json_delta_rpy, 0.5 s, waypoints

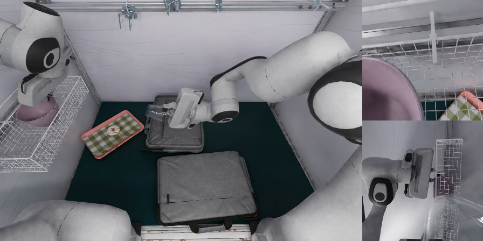R 384 112 338, -18 94 30, 0 30 -95, 5. L 376 513 409, -13 44 -89, 99 0 -15, 5. Camera -60 59 792, 65 -1 -76, -1 -100 0

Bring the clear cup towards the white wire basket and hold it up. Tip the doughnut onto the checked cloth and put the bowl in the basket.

{"right": {"position": {"x": 0.2, "y": 0.1, "z": 0.2}, "grip": 0.00}, "left": {"position": {"x": 1.8, "y": 3.0, "z": -15.5}, "rotation": {"roll": -0.1, "pitch": 0.0, "yaw": 0.0}, "grip": 0.29}}
